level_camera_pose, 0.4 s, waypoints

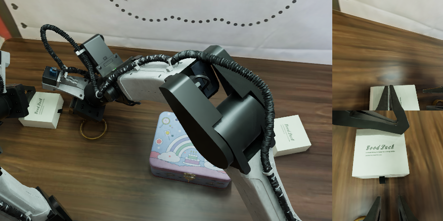R -216 681 390, -68 73 9, 14 0 99, 25. L -316 651 417, 32 58 75, 93 -34 -14, 2. Camera 708, 0 87 49, 100 0 0
R446670348432573509514500599025 L421663354532558575593466486002

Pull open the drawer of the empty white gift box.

R444670347431572508513501599024 L422662354535555576592465483001
